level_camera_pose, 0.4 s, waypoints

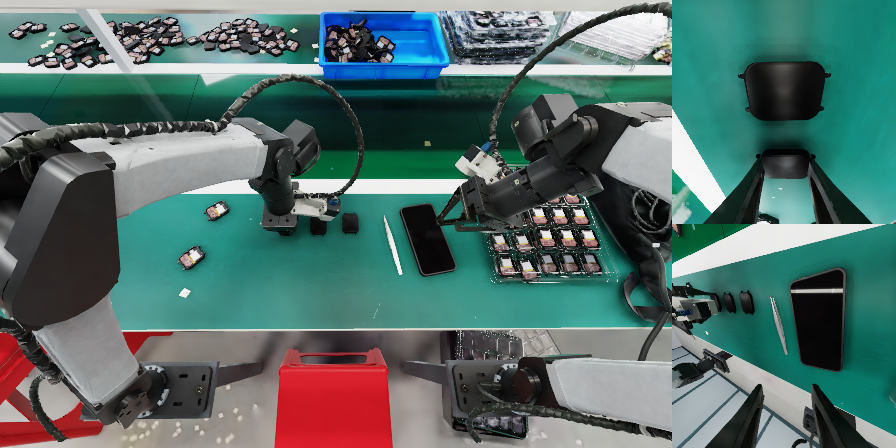R 209 438 207, -50 87 -2, 87 50 -1, 47. L -103 546 257, -1 100 -1, 0 -1 -100, 44. Camera 562, 1 91 42, 100 -1 0
R552610302450587498587550499047 L474636314499600499500499400044

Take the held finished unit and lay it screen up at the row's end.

R552610302450587498587550499048 L474636314499600499500499400058
